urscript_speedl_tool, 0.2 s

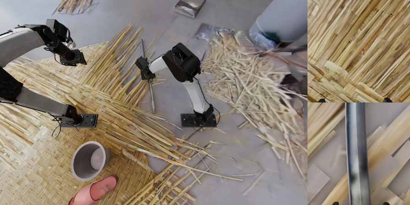R -47 715 502, -8 88 48, 98 -1 18, 43. L -455 524 455, -6 97 24, 98 1 20, 59. Camera 746, 0 93 36, 100 0 0

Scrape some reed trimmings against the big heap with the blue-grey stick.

speedl(in_tool([-0.013, -0.001, 0.019, 0.00, 0.00, 0.00]), a=5) # right
rq_move(138) # right
speedl(in_tool([0.000, 0.000, 0.000, 0.00, 0.00, 0.00]), a=5) # left
rq_move(94) # left
